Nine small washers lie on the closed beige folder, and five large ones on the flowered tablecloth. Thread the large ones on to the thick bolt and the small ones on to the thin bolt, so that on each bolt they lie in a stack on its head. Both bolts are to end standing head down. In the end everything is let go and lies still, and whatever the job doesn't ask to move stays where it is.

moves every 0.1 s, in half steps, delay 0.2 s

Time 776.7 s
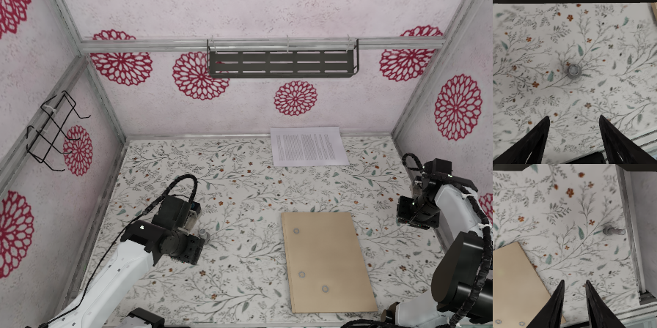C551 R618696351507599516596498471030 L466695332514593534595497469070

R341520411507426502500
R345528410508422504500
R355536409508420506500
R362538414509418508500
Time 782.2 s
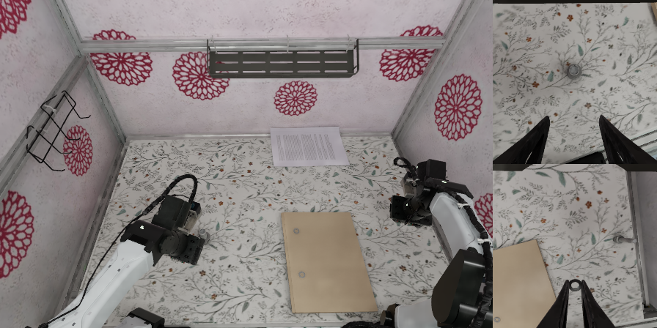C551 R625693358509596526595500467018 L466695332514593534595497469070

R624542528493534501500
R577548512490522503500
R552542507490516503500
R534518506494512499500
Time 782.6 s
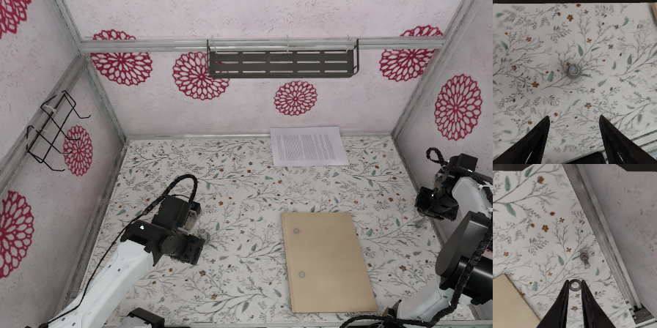C551 R645700362511597520587500451018 L466695332514593534595497469070

R526502507497510497500
R524494507500508497500
R521494503500508497500
R520496502500506497500
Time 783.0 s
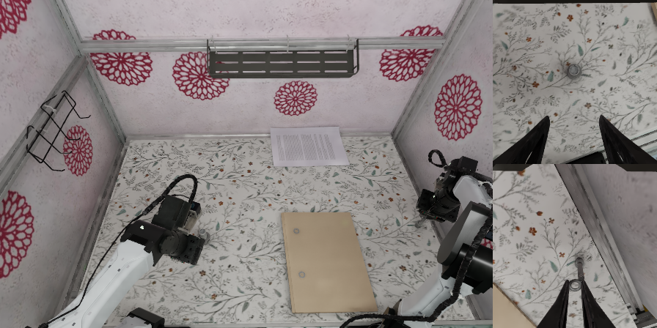C551 R646703363510598518586500449018 L466695332514593534595497469070

R518498500497506497500
R516498500499506498500
R510500500
R502502496
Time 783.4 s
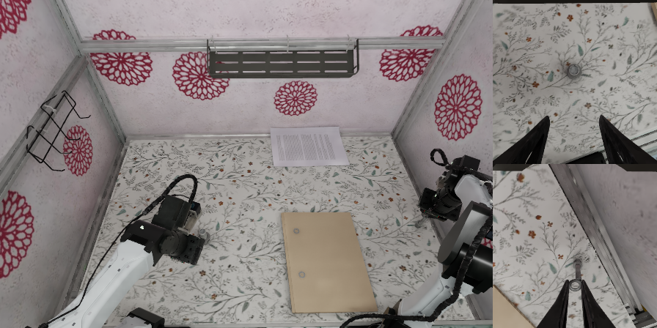C551 R648702363512598518585499448018 L466695332514593534595497469070

R500502497
hold
hold
hold
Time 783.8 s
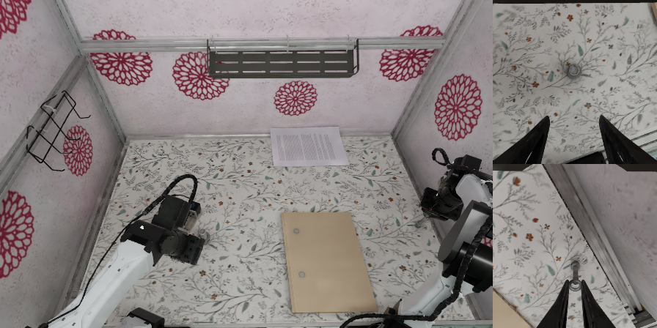C551 R649702363512598517585499447018 L466695332514593534595497469070

hold
hold
hold
R500504500
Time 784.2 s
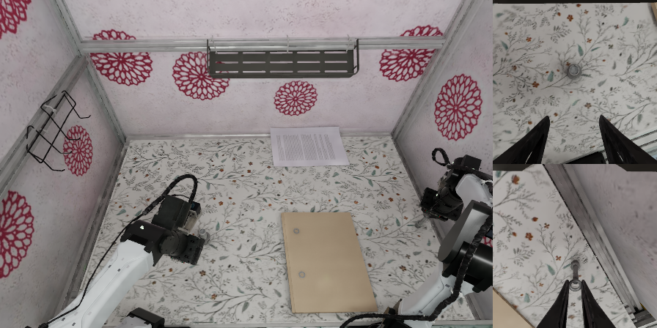C551 R649702363512598517585499447018 L466695332514593534595497469070

R499508498498500501500
R499512498
R499516498497500503500
R499518498495500504500
R499518498
R499512498
hold
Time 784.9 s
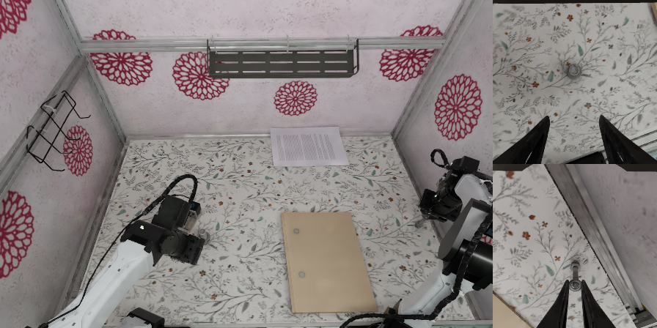C551 R649705363510598514585499447018 L466695332514593534595497469070

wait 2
R501508502
R503516503498500501500
R503526503496500501500
R502532506
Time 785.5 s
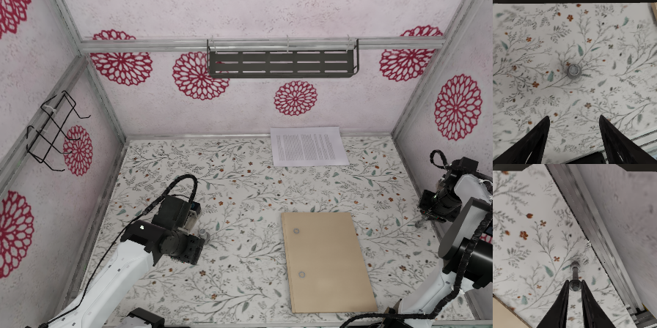C551 R649706363510599514585499447018 L466695332514593534595497469070

R502526506496500501514
R501520504498500501513
R492492491500500500509
R484464477
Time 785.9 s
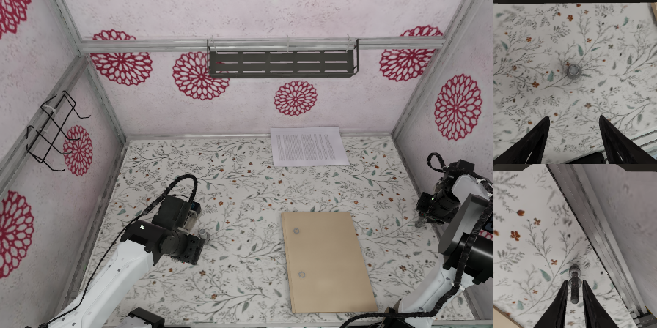C551 R649710362508599510584499447030 L466695332514593534595497469070

R455442464502494499500
R428424453502488499500
R380440467504470499500
R341470489503454500500
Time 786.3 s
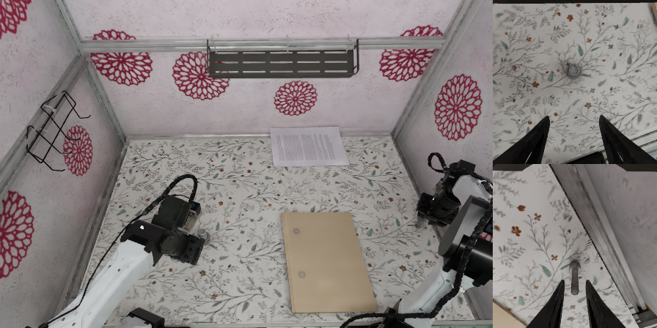C551 R646705359509599511585499447031 L466695332514593534595497469070

R311500500501442502500
R309512504503438503500
R316508506507438502500
R320502514513438503500
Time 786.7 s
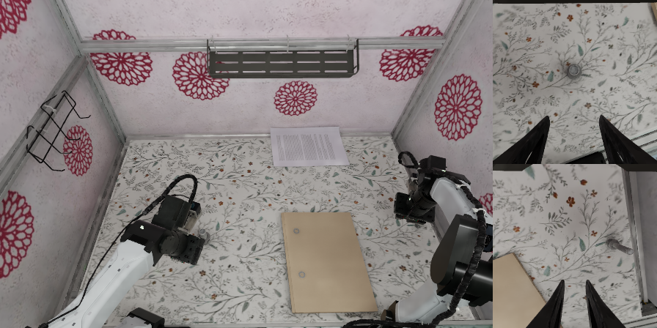C551 R619702359506599513596498473031 L466695332514593534595497469070

R321498518515436503500
R318500515515438506500
R318500512514440507500
R317502510512440508500
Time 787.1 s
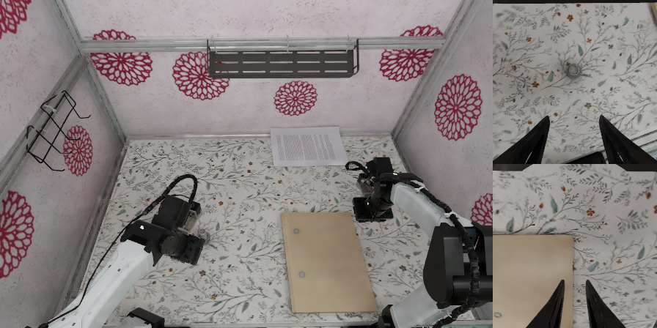C551 R589703361500598518600498509031 L466695332514593534595497469070

R317506508508444509500
R316506509508446509500
R345518503508456509500
R374532492506464508500
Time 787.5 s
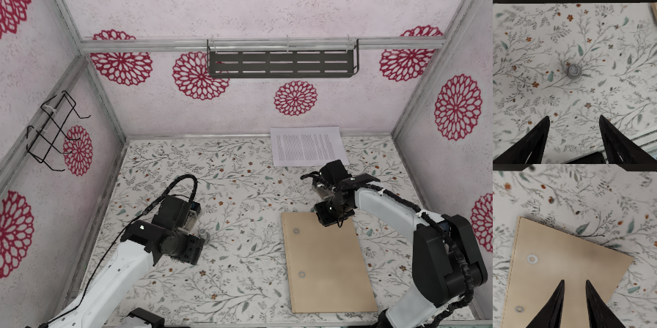C551 R560705362492598518591500541031 L466695332514593534595497469070

R430540487504478507500
R468538490502488506500
R489526493502494506500
R494518492
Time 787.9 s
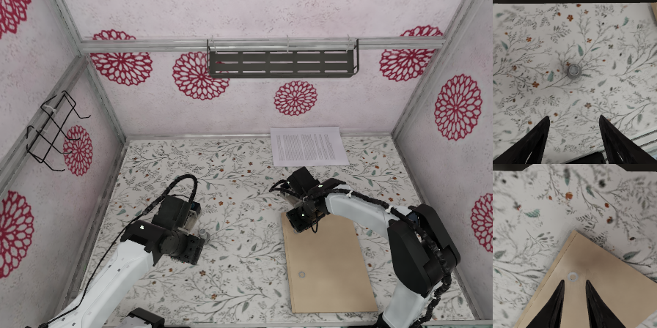C551 R546710360488597518585501553031 L466695332514593534595497469070

R492510496
R492508496
R494510492
R494510492
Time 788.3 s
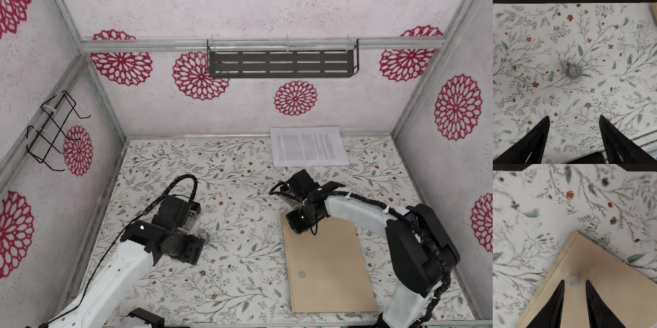C551 R545711360487597519585501553031 L466695332514593534595497469070

R496508493
R496504495
R496500498
hold
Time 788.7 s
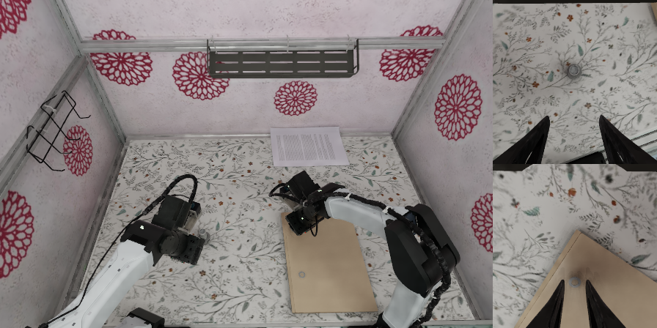C551 R545712359486597518584502554031 L466695332514593534595497469070

hold
hold
R500504503503502500500
R497510505504502502500
R505518493502502499500
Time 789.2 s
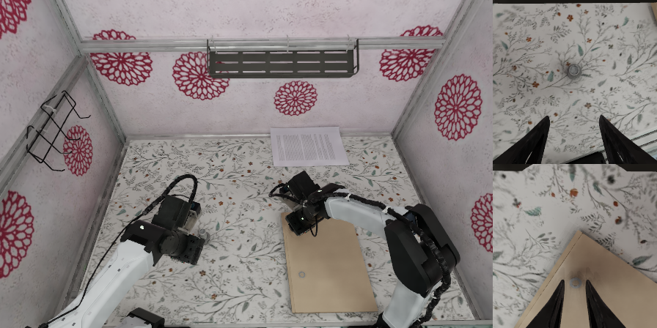C551 R545712360485597519584502555031 L466695332514593534595497469070

R510524484496502495500
R513522481493500495500
R512518483496500495500
R512520483496500495500
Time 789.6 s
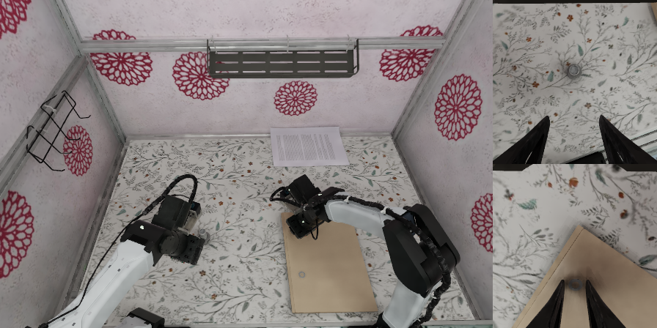C551 R546715358486597518584502555031 L466695332514593534595497469070

R513522481493502495500
R510518487493502495488
R508514491496502495488
R508512491496502495486
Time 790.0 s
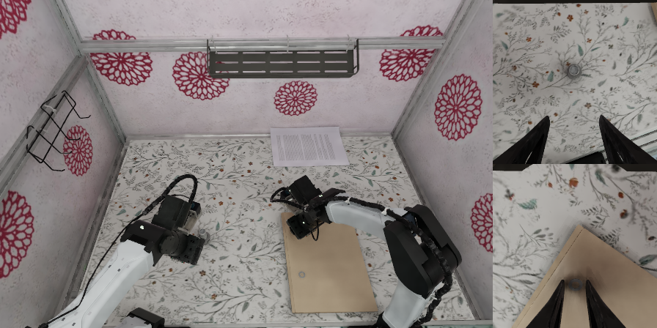C551 R546715358485597519584502555026 L466695332514593534595497469070

R506512492496502495492
R504486502496502495494
R499460511497502497494
R533438522497512497494
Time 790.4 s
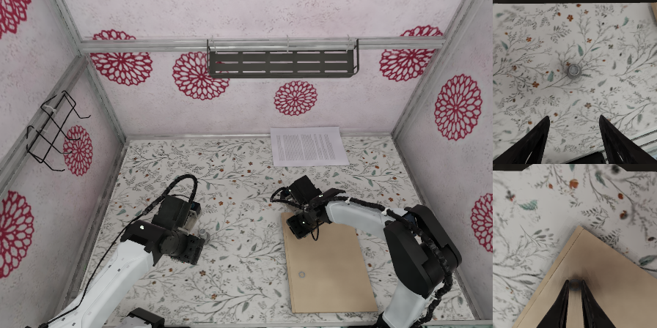C551 R546715358485597519584502555018 L466695332514593534595497469070

R564424530502522499504
R624436525500538497500
R663440516503550497500
R680446508506556498500
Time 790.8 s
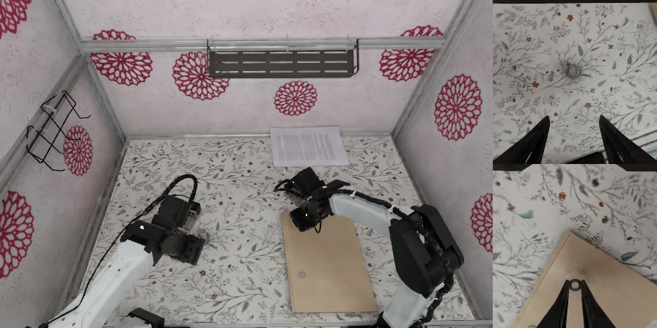C551 R553709362487597519588503547018 L466695332514593534595497469070

R684460497505558496500
R681468494503558495500
R680468495503560495500
R681466494503560495500
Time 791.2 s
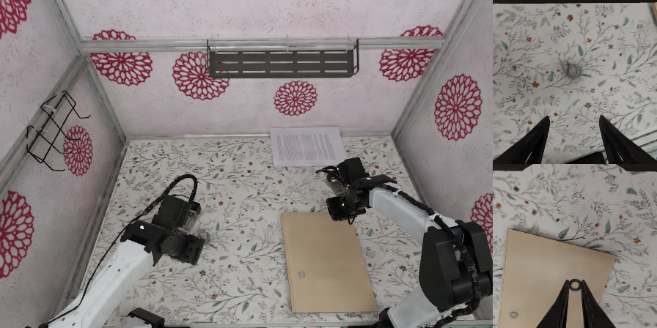C551 R583702365493596526599503516018 L466695332514593534595497469070

R680464492505560493500
R678460493504558492500
R678454499506556492500
R676456503504554492500
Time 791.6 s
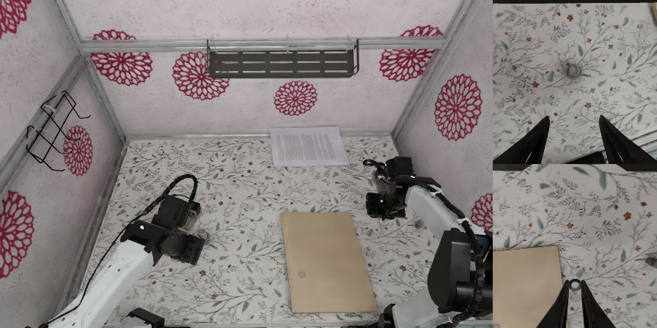C551 R612700363503596527598502482018 L466695332514593534595497469070

R674476497499552493500
R639510492489542499500
R608534489484532503500
R566538492484520506500
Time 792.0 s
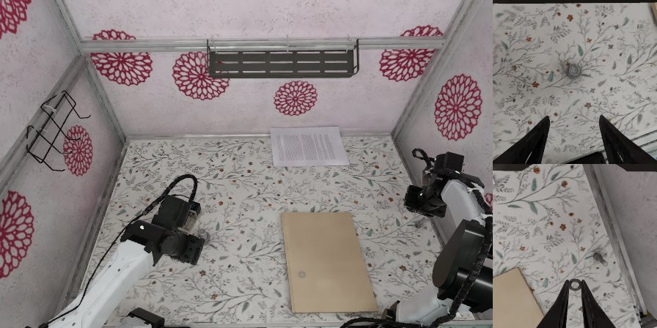C551 R640696364514595526589500455018 L466695332514593534595497469070

R541534493485514504500
R520510496491508502500
R514494499496506498500
R512492495496506498500
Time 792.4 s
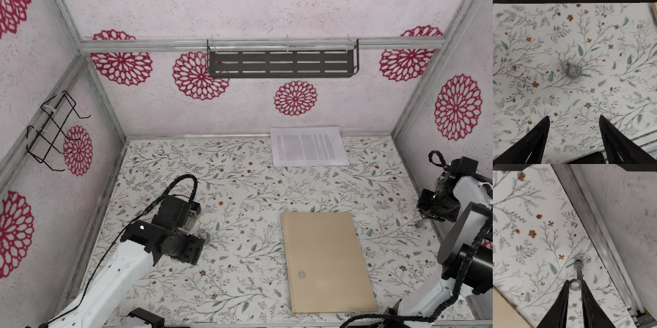C551 R647703363511598518586500449018 L466695332514593534595497469070

R512492495496506498500
R512492495496506498500
R513492497499506498500
R510492497
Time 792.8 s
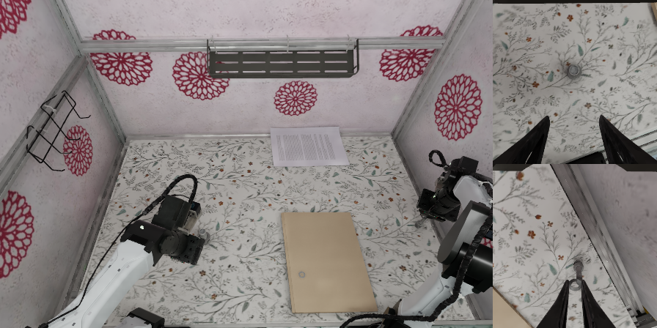C551 R647703363511598518586499449018 L466695332514593534595497469070

R506496495
R503498497
hold
hold
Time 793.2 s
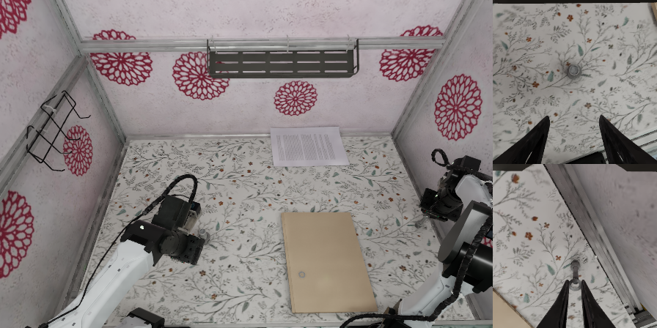C551 R649702363512598517585499447018 L466695332514593534595497469070

hold
R500502500498500501500
R499506498
R499512498
R497518497496500501500
R497522497494500502500
